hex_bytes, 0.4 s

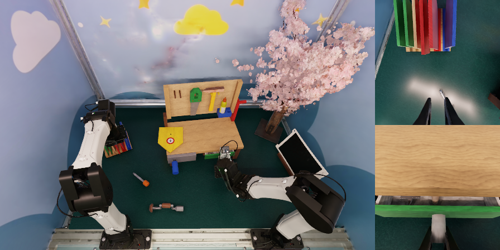R 173 816 442, -10 54 84, 99 -1 13, 16. L -311 706 479, -10 96 27, 91 -1 41, 18. Camera 897, 1 77 63, 100 -1 0

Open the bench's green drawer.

6E18046358087FD801E977FB8008138017EE7F7CF3
